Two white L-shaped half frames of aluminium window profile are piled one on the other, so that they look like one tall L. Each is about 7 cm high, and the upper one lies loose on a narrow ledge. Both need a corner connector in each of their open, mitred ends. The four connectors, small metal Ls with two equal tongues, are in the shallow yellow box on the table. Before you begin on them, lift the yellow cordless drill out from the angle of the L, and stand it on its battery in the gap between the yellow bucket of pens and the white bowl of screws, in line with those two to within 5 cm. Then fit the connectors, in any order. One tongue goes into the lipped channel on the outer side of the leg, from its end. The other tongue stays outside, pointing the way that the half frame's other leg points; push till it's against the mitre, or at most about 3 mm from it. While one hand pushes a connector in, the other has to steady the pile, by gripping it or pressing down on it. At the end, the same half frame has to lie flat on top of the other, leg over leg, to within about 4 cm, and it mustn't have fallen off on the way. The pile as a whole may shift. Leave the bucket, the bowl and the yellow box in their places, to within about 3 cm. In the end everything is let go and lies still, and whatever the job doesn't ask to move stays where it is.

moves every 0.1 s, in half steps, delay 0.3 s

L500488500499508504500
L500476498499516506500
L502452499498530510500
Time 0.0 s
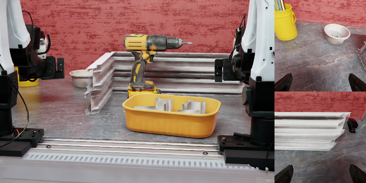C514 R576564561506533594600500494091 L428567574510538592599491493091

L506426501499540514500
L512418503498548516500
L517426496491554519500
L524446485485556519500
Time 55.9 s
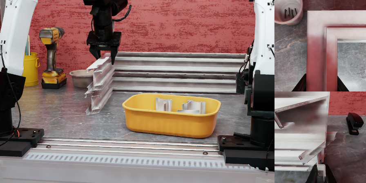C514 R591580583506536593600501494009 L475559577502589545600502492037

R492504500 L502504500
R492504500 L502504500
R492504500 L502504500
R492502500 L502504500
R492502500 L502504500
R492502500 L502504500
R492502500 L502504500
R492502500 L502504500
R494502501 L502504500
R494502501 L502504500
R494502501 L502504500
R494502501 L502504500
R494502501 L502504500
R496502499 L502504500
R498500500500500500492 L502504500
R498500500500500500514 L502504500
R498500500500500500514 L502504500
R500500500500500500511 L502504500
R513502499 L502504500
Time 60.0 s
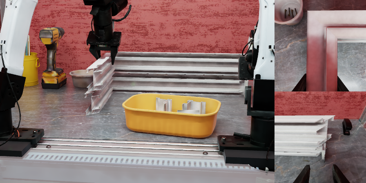C514 R588565568504536593600502495035 L475559577502589545600502492037

R498496501 L502504500
R498496501 L502506500
R498496501 L502504500
R498496501 L502504500
R498496501 L502504500
R498496501 L502504500
R486494490495500505500 L502504500
R474492479489502512500 L502504500
R456486461477504519500 L502504500
R438484448469504527500 L502504500
R431494436459506533500 L502504500
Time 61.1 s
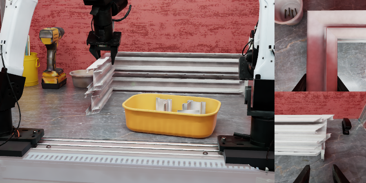C514 R589565567504537593600502495035 L475559577502589545600502492037

R432508430452508536500 L502504500
R435514429448512535500 L502504500
R435510427448512535500 L502504500
R456512442459512525500 L502504500
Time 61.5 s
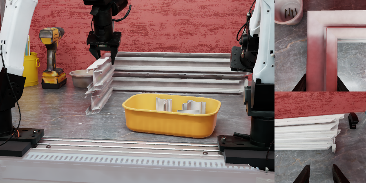C514 R579559561499546589599512495035 L475559577502589545600502492037

R457510440462514520500 L502504500
R451510437461514517500 L502504500
R447502438466514514500 L502504500
R447494438469516511500 L502504500
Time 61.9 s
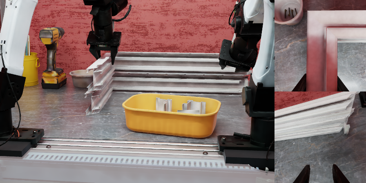C514 R569559552493562578596525489035 L475559577502589545600502492037

R448496434468520505500 L502504500
R450498434468520503500 L502504500
R452498433469522499500 L502504500
R457500430472526495500 L502504500
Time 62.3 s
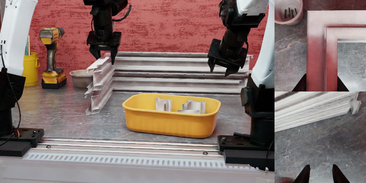C514 R559560544491573567594529482035 L475559577502589545600502492037

R461502433475526492500 L502504500
R462506435478526489500 L502504500
R466508436480528487500 L502504500
R467508439485526486500 L502504500
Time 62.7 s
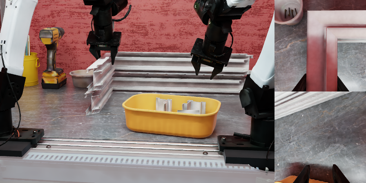C514 R547560535492582557593526475035 L475559577502589545600502492037

R467508441490526483500 L502504500
R467508443494526482500 L502504500
R470508445498524481500 L502504500
R469508447503524480500 L502504500
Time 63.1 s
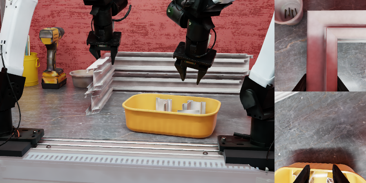C514 R536562525499587549593519468035 L475559577502589545600502492037

R471506450508522477500 L502504500
R474506455510520478500 L502504500
R493500470509518481500 L502504500
R501494478510518484500 L502504500
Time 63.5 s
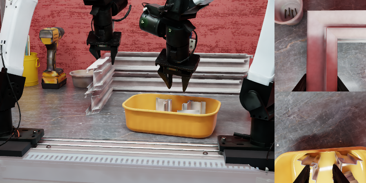C514 R526565516507588546592512463035 L475559577502589545600502492037

R502492482510516484500 L502504500
R497494479509512481500 L502504500
R499494479507508481500 L502504500
R506492485506508483500 L502504500
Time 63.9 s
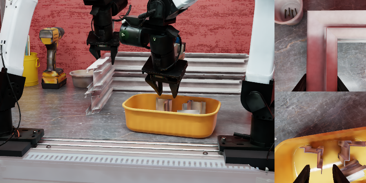C514 R520568510514587547590508458035 L475559577502589545600502492037

R509490488508508483500 L502504500
R511490488506506483500 L502504500
R511492488506504483500 L502504500
R511490488506504483500 L502504500
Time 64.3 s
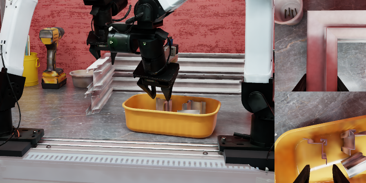C514 R516569507518586548589506456035 L475559577502589545600502492037

R513490491506504483500 L502504500
R515488496506502485500 L502504500
R521486499506502485500 L502504500
R522484501505500487500 L502504500
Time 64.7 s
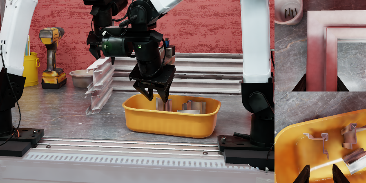C514 R514570505520585548589505454035 L475559577502589545600502492037

R522486501505500487500 L502504500
R522486501505500487500 L502504500
R519486498503500486500 L502504500
R515490497502500490500 L502504500
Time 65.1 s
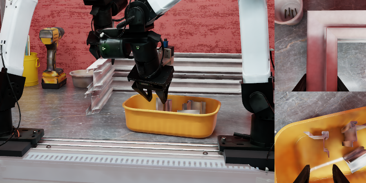C514 R514570505521585548588504453035 L475559577502589545600502492037

R511494498502500492500 L502504500
R509500498 L502504500
R504502499 L502504500
L502504500
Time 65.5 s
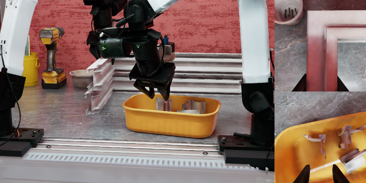C514 R516568505525583550588502453035 L475559577502589545600502492037

L502504500
L502504500
L502504500
R502508507 L502504500
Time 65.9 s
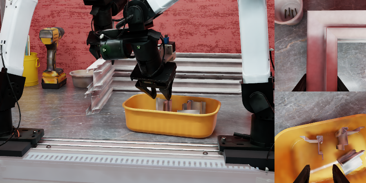C514 R517568505527582550588500453035 L475559577502589545600502492037

R506514516 L502504500
R510528525 L502504500
R515540532501498502500 L502504500
R512534526 L502504500
R504536519 L502504500
R495534513 L502506500
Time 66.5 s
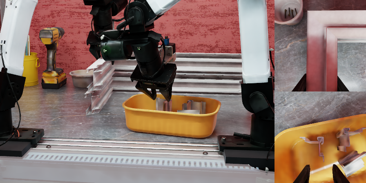C514 R517570506527582550588500453035 L475559577502589545600502492037

R499538512 L502504500
R502530511 L502504500
R500524510 L502504500
R500522508 L502504500
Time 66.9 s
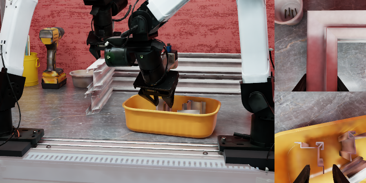C514 R518575508526582551589500454035 L475559577502589545600502492037

R502526507 L502504500
R505528505 L502506500
R504528507 L502504500
R502522507 L502504500
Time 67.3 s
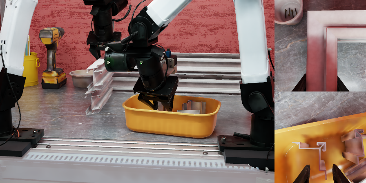C514 R518578509525582551589501454035 L475559577502589545600502492037

R502516507 L502504500
R504512507 L502504500
R505510505 L502504500
R507508506 L502504500
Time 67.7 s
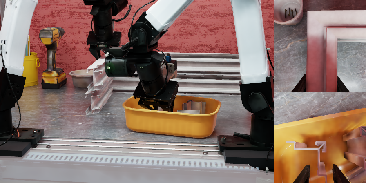C514 R518581509525582551589501454035 L475559577502589545600502492037

R507508506 L502504500
R507506504 L502504500
R503504503 L502504500
L502504500
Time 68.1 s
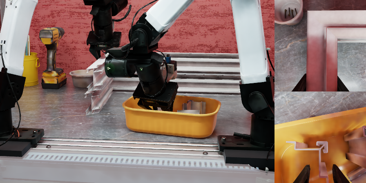C514 R518581509525582551589502454035 L475559577502589545600502492037

L502504500
L502504500
L502504500
L502504500
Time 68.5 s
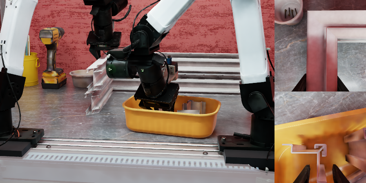C514 R518582509525582551589501454035 L475559577502589545600502492037

L502504500
R500500500500500500465 L502504500
R500500498500500500465 L502504500
R502500499500500500487 L502504500
R500500500500500500492 L502504500
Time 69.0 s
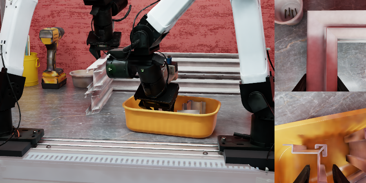C514 R518582509525582551589502454024 L475559577502589545600502492037

R500500500500500500492 L502504500
R498498500500500500492 L502504500
R499480498 L502504500
R500462498 L502504500
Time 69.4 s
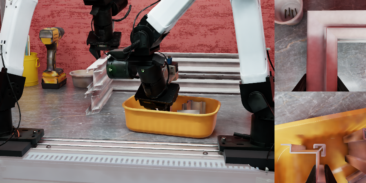C514 R519582509525582551589501454009 L475559577502589545600502492037

R504428493 L502506500
R505396489 L502504500
R512370482 L502504500
R524360477 L502504500
R526402477 L502504500
R523444481498502493492 L502504500
